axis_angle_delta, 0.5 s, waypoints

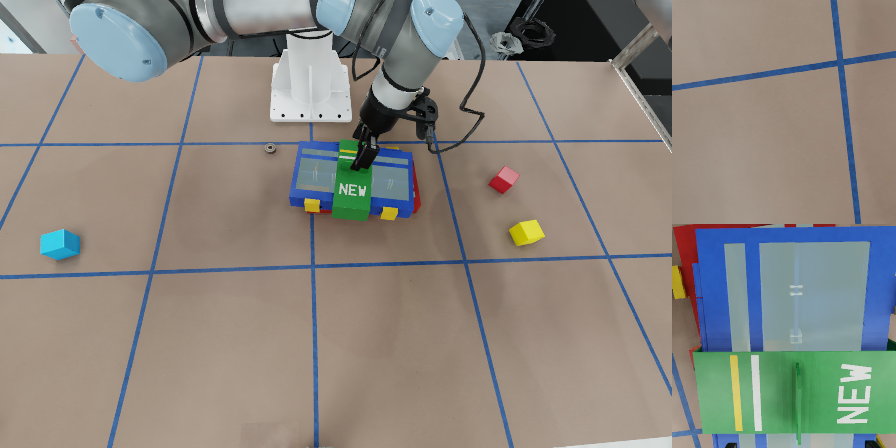R 385 101 182, -4 -25 -97, 99 -14 -1, 88. L 465 874 223, -8 18 -98, -16 -97 -17, 88. Camera 803 7 704, -41 7 -91, 5 100 5

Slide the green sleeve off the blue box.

right position: 0.4 1.0 -1.8; rotation: 1.00 0.09 -0.01 0.2; gripper: 4.6
